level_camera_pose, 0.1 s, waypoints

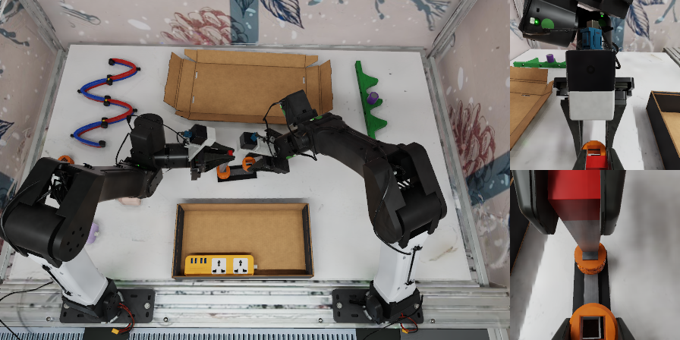R 10 792 348, -74 67 -8, -11 0 99, 34. L -43 722 339, 98 15 13, 13 1 -99, 16. Camera 847, 2 92 38, 100 -2 0
R502698337426567492489500599034 L489681335598515513513501401016

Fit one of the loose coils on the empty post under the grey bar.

R503697337426566492488499599028 L489681335598516512512501401010
